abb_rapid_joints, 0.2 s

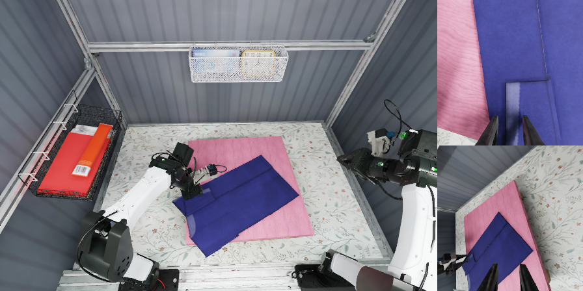R joints -26 66 88 -76 -35 11, 260 -325 336, 68 32 -66, -19 -79 -58, 24. L joints -22 85 66 -53 18 44, 277 135 136, 15 -40 -91, -93 -36 0, 27. Camera -111 73 882, 63 -2 -78, -3 -100 0
T_ROB_R: MoveAbsJ [-25.9,66.3,87.5,-76.0,-35.5,10.5], vmax, fine, tool0;
T_ROB_R: g_MoveTo 23.5;
T_ROB_L: MoveAbsJ [-22.2,85.1,66.2,-53.3,17.9,43.8], vmax, fine, tool0;
T_ROB_L: g_MoveTo 27.1;

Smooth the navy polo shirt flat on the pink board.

T_ROB_R: g_MoveTo 23.1;
T_ROB_L: MoveAbsJ [-23.0,86.7,66.0,-52.3,17.2,43.0], vmax, fine, tool0;
T_ROB_L: g_MoveTo 24.1;
